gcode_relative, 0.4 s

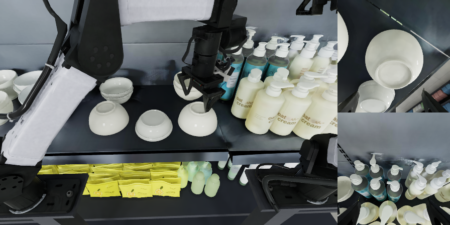R 272 -356 317, 86 -2 -51, -1 -100 3, 92. L 230 -85 94, -1 3 -100, -86 -51 -1, 88. Camera -168 11 393, 75 -3 -66, -3 -100 0

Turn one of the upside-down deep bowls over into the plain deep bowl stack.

T2 G91 G1 X-0.6 Y0.6 Z-0.3 A0.0 B-0.1 C-0.1 S86.8
